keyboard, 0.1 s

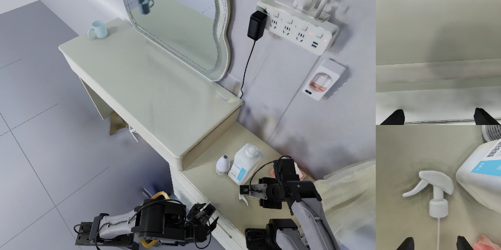R 272 848 256, -18 95 26, 8 -24 97, 45. L 93 1004 224, 65 47 60, 66 3 -75, 72. Camera 932, 0 83 56, 100 0 0

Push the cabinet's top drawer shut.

R> a1 f4 w2 x1 L> a3 r2 s3
